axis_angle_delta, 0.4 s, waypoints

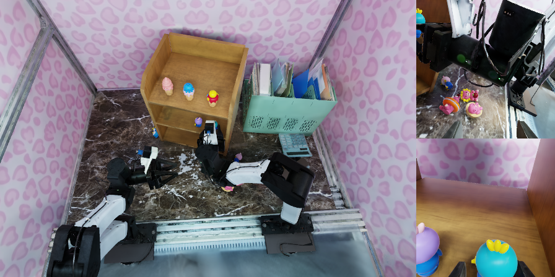R 355 -39 191, 98 -15 -10, -14 -99 8, 42. L 185 114 199, 12 -99 -2, -88 -11 46, 47. Camera -110 2 972, 47 -2 -88, -6 -100 -1

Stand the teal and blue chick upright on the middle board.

right position: 0.3 -0.5 2.1; rotation: 0.64 -0.53 -0.56 5.3; gripper: 4.2
left position: 0.0 0.0 0.0; rotation: 0.46 0.63 0.62 0.1; gripper: 4.7
